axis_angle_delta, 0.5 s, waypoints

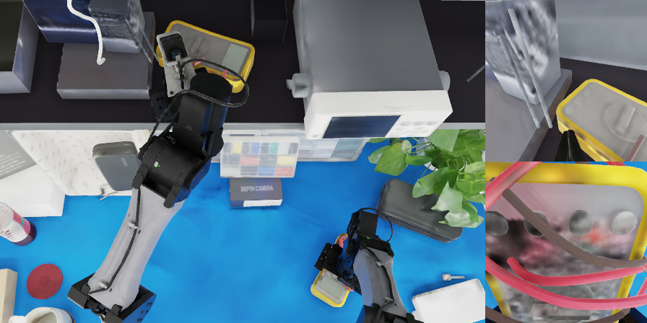R 195 -286 23, 1 -1 -100, -55 -84 0, 84. L 462 94 499, 92 34 -19, 34 -94 0, 0. Camera 4 3 1082, 43 -5 -90, -2 -100 4

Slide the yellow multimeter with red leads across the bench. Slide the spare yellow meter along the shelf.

right position: 1.7 2.2 2.9; rotation: -0.33 -0.59 -0.74 2.9; gripper: 4.2
left position: 6.2 -1.2 -0.8; rotation: 0.37 -0.50 -0.79 7.1
